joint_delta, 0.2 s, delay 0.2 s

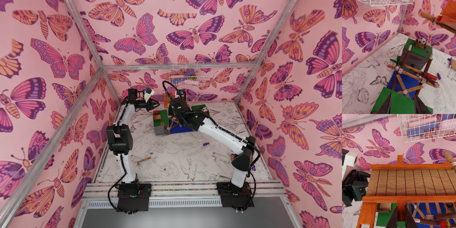R joints 53 107 111 -32 34 32, 397 55 346, 89 24 -39, 15 -96 -24, 10. L joints 1 118 106 -35 66 30, 496 164 258, 30 -91 -29, -90 -37 24, 29. Camera -121 73 886, 64 0 -77, -2 -100 -1

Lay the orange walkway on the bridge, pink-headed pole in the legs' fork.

R507631522496594503490 L500500500500500500501
